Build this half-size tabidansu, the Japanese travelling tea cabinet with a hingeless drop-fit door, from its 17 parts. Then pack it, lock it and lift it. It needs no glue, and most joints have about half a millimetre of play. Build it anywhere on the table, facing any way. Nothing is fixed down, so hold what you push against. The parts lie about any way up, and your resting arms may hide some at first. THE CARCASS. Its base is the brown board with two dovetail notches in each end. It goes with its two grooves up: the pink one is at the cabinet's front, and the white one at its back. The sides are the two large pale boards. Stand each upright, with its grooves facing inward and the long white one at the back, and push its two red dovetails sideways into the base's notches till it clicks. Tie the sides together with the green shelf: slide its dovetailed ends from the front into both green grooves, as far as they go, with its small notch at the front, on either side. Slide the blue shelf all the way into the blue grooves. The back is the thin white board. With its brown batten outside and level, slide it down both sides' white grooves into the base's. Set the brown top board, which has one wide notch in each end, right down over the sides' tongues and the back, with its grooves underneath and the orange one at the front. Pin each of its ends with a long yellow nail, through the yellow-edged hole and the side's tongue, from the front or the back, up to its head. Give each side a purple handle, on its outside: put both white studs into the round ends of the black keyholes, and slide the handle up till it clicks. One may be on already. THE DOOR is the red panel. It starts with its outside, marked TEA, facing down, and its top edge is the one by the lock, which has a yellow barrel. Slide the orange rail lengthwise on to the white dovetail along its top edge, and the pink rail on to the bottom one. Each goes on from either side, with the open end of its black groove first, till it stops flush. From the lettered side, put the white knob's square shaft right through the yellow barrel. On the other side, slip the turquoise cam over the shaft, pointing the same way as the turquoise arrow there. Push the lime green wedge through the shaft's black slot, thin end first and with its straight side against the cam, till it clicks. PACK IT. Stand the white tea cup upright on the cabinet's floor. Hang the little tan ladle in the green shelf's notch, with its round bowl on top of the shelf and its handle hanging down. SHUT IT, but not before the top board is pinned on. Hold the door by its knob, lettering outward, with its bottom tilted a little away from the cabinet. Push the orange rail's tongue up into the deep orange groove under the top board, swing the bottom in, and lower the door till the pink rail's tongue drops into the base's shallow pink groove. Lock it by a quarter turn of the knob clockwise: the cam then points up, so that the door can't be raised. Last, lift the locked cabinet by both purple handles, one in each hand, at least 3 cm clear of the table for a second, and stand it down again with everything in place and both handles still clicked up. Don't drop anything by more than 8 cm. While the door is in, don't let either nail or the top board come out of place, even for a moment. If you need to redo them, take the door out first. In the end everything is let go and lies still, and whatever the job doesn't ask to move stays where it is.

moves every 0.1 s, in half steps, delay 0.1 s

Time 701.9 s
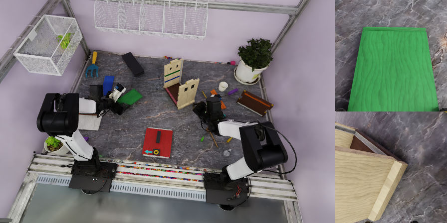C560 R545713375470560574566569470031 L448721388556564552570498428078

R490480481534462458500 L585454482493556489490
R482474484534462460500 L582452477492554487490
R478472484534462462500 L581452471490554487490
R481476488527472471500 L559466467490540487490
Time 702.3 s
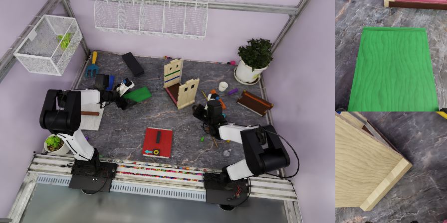C560 R544712373469556577581558491031 L460712389569562536549497413078

R482478486525474471500 L557462467492538487490
R480480484525472471500 L558456463492538485490
R484482486523476475500 L553458472492534487490
R482480486525474471500 L556446478496534484490
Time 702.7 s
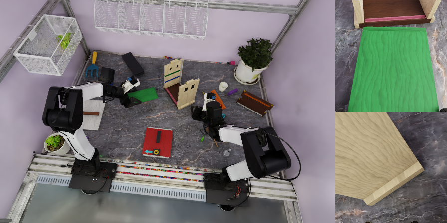C560 R542710372466553578588547507031 L469706387577560521531494405078

R478478484529472469500 L556444480498532484490
R474476483532470464500 L555444484498530486490
R474474483534468462500 L551446488501526488490
R474474485536470462500 L531466488499516490490
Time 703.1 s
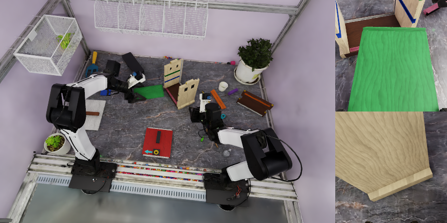C560 R539708371463549579592532523031 L477697387582556511517495402078

R472472487538470462500 L515484486495510492490
R470472487538470462500 L506496485493506495490
R470470487538470462500 L505496489495504494490
R470472487538470462500 L505496493495504494490
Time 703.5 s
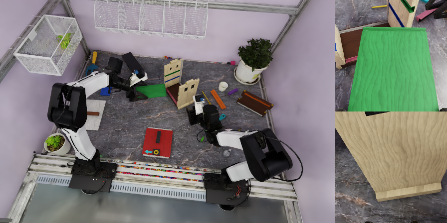C560 R535706370460544580591510540031 L479695386583555508513495401078

R470474487538470460500 L505494493497504494490
R468474487540472459500 L506496495497504494490
R466476488540472461500 L504496498
R464478488540474461500 L504496500
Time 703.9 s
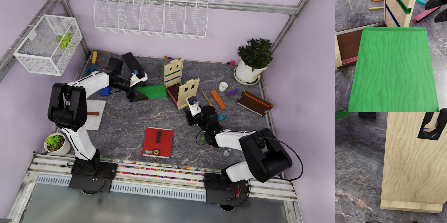C560 R530702369456538581584486552031 L480694385584554506511493401078

R466482488538474462500
R464486488536474460500
R464486488538476460500
R460486488538476460500
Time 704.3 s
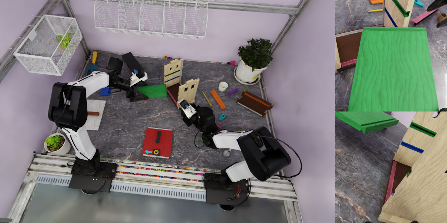C560 R525699368452532581572462558031 L480694385585553505510493401078

R459482491540476461500
R459478493540476463500
R457474497542478463500
R454470499544478465500
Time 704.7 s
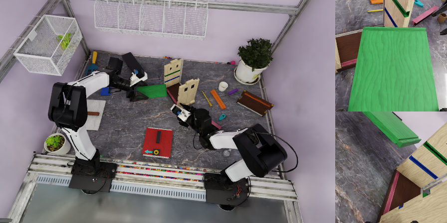C560 R519699367447529580555440558031 L480694385585553505510493401078

R452470499544478465500
R452470499544478465500
R451470497544478465500
R451472497544480465500
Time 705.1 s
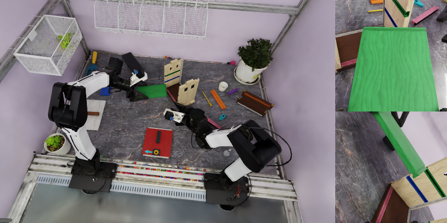C560 R512696367443523579537422550031 L480694385585553505510493401078

R451474497546480465500
R449476498546480465500
R449476498546482465500
R447474498547482467500
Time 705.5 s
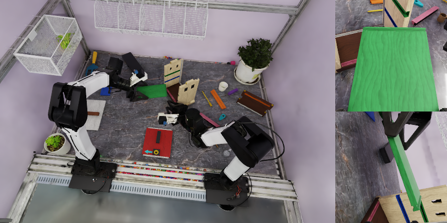C560 R505694367439518577517408536031 L480694385585553505510493401078

R447476498545482469500
R462482498534486476500
R466488498528488481500
R467490496522488483500
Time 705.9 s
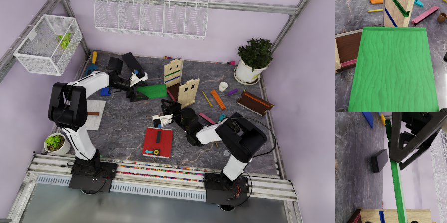C560 R499692368435514575501402519031 L480694385585553505510493401078

R465494496521488486500
R471496495515490488500
R473496495511492491500
R473498497509492493500
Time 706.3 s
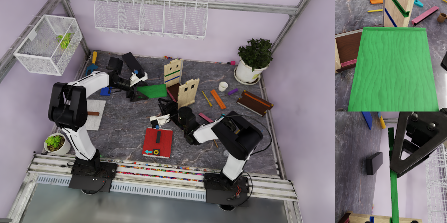C560 R496691369434512574493401511031 L480694385585553505510493401078

R474500499507492493500
R474504499505492493500
R477504496506494495500
R481502494504494496500
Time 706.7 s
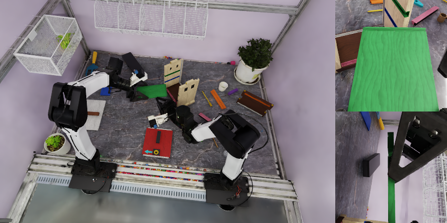C560 R493691371433511574490401507031 L480694385585553505510493401078

R487504491502494498500
R489500491
R489500491
R489500491
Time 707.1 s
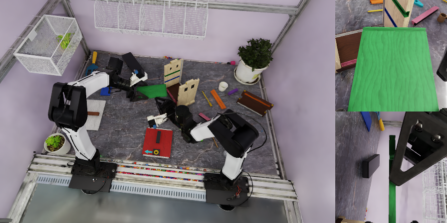C560 R492691371433512573489401506031 L480694385585553505510493401078

R491500491
R493500493
R496500496
hold
hold
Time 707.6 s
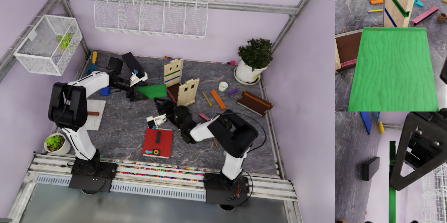C560 R491692370432512572489401505031 L480694385585553505510493401078

hold
hold
R495498509
R488496517500504500500
R481498524
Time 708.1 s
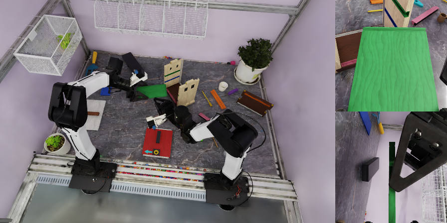C560 R490691370431511572489401505031 L480694385585553505510493401078

R481504526
R483514526496506496500
R485520526494506497500
R492520519494506497500
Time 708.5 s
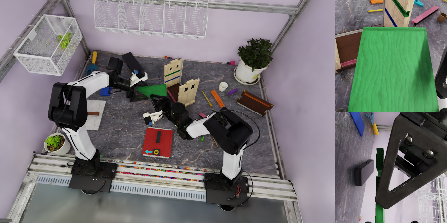C560 R486689374431508572491400503031 L480694385585553505510493401078

R494520517494506497500
R496518517494506497500
R494518519494506497500
R498518514494504497500
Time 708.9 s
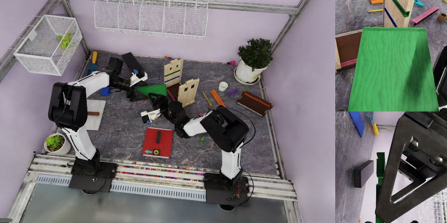C560 R484690377431508572491400503031 L480694385585553505510493401078

R500518514494504497500
R498518514494504497500
R494518517494504497500
R496518517494504497500
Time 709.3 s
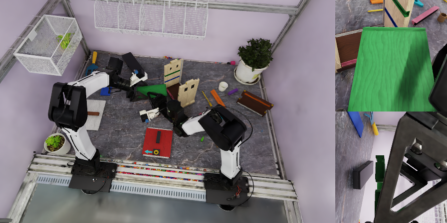C560 R482690378431508572491400503031 L480694385585553505510493401078

R499518512493504495500
R505518508493504495500
R507518505494504497500
R507516505494504497500
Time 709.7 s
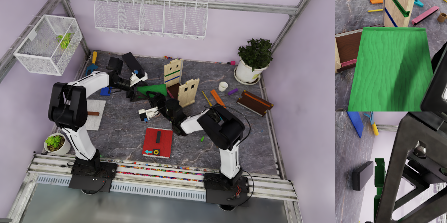C560 R481690379431508572491400503031 L480694385585553505510493401078

R507516505494504497500
R507516505494504497500
R507514505496504496500
R505510506496504498500
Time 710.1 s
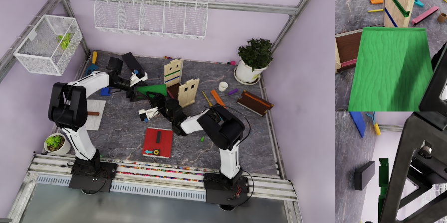C560 R481692379432510572490401504031 L480694385585553505510493401078

R504506504
R502502504
hold
hold
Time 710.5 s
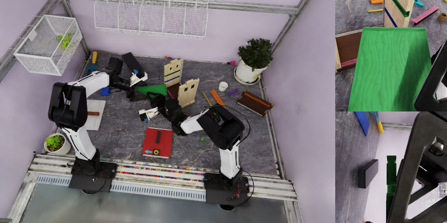C560 R482693380433512573489401506031 L480694385585553505510493401078

R500498500500500500468
R500498500500500500468
R500502498500498498488
R498498496502498500494
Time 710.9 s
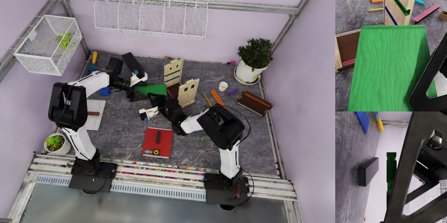C560 R483693381434512574490401506007 L480694385584553506510495401079

R498498496502498500494
R498498496502498500494
R498498496
R498498496
R498498496
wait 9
L500498498498498498514
L500498498498498498511
L500498498498498498510
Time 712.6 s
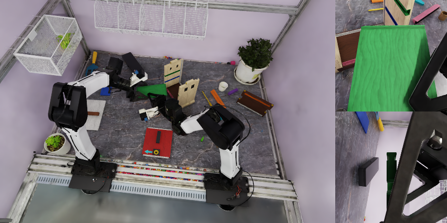C560 R483693380434512574489401506007 L480694385585553505511493401083

hold
L500502500506504501500
L500502500508504501500
L500502500508504501500
L500502500506504501500
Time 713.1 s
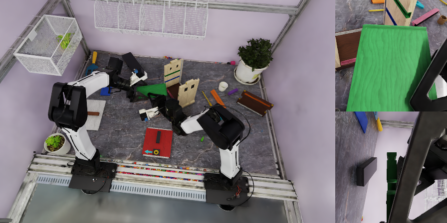C560 R483692380434511574489401504007 L480694385585552505512490401088

L498502500504502502500
hold
L498504500
hold
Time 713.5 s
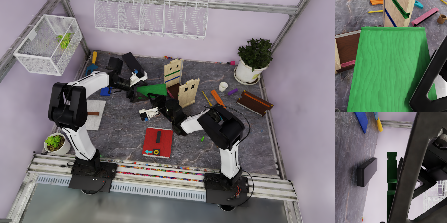C560 R482692380434511574489401505007 L481694385585552505511492401088

L498504500
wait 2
L491498495500500502500
L483494492498502502500
L476490487496504500500
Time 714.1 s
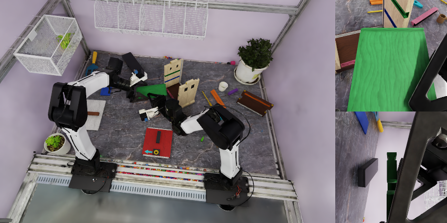C560 R482693380433511574489401506007 L480694385585552505510493401088

L474484481494504501500
R507498507 L469478489490498501500
R511498511 L469472495484490502500
R511498511 L479458510486480502500
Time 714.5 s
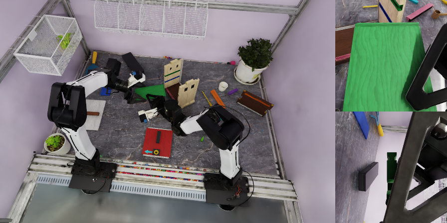C560 R481693379432512572489401506007 L477694383585553502509489401088

R511498511 L490450519486472502500
R509498509 L506446521480464500500
R507498507 L517448522474458501500
R505498506 L528454519468452500460
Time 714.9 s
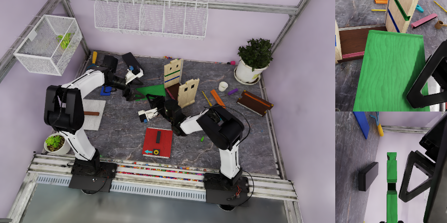C560 R481693379432511572489401506007 L477688384585553508520482404088

R505498506 L538458516464448500460
R504498504 L540464514462446498460
R502498504 L536468518462444498460
L534472518462442498460
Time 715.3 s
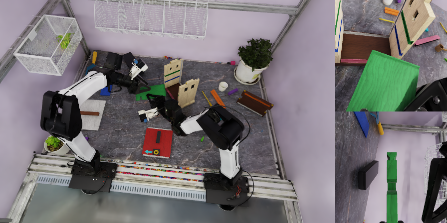C560 R481693379433511573489401506007 L484681384583553515537467413030

L534474518462442498480
L534476518462442498500
L532476519462442498500
R504502516498512500494 L531474521464442498500
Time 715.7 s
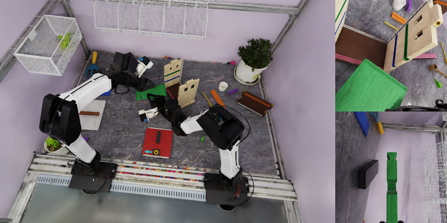C560 R482693379433511573489401506007 L491679383579557522554451432000

R508504531496524500494 L531464525468440498500
R513508547496538500494 L531464525468440498500
R518514556494546501494 L529470523466440500500
R518516554496552500494 L526480519464440502500
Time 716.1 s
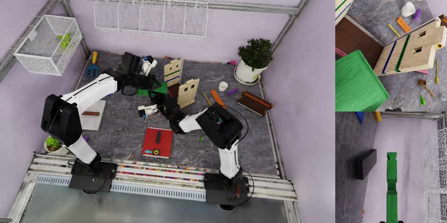C560 R484692385442511581491401506007 L499676382575561528566440455000

R516516549498554500494 L526492517462440504500
R517510540500556500494 L526504519460442504500
R522510536502558500494 L526510519460442506500
R527508527504560502494 L525510521462444506500
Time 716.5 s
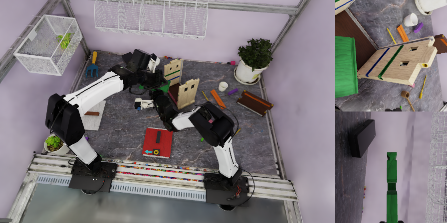C560 R485693394465510593493401508007 L506672382569565532572433481000

R531508521506562501494 L524506519466446506500
R531510511504560502494 L522508518468448506500
R530508503504558502494 L520510518470448505500
R526508495504550502494 L518512516472450505500
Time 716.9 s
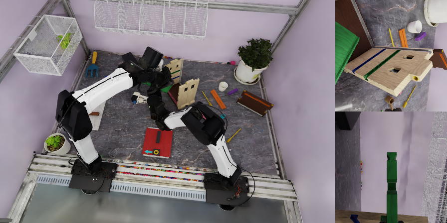C560 R488693398492505600495400505007 L513671382563570534573432506000

R519510490504544502494 L518512516472452505500
R513514487502534502494 L516514514477458507500
R508514485500528502494 L514512515481462506500
R506512485500524502494 L507516511483468506500
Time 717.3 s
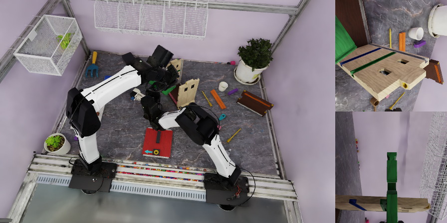C560 R491693398513502599498400502007 L519671383558574535569433527000

R504510485500522500494 L505516511485470506500
R502514484500520500494 L504516514487472508500
R502518482498518498494 L506516513489474507500
R500518482498518498494 L512512517492476505500
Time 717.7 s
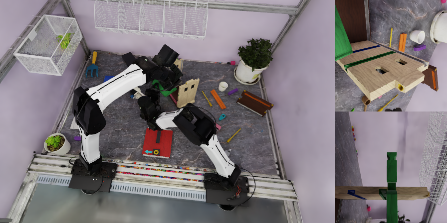C560 R493692397524501597499400501007 L522671382555576534566435538000

R500518482498518498494 L518510520496480500500
R498516484498514498494 L512508521498482502500
R498516482498512498494 L504518518498486504500
R496516484498510498494 L500524516501488506500
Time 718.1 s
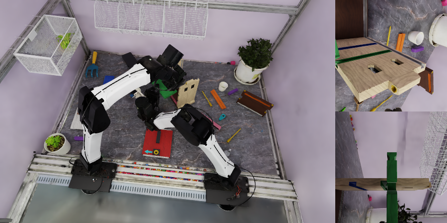C560 R494693396533500595500400500007 L525672383555576534562436544000

R494514485498510498494 L500530514501490508500
R492516485498508498494 L499532512501492508500
R490518485498508498494 L498532514501492508500
R490518483500508500494 L496530515501492508500
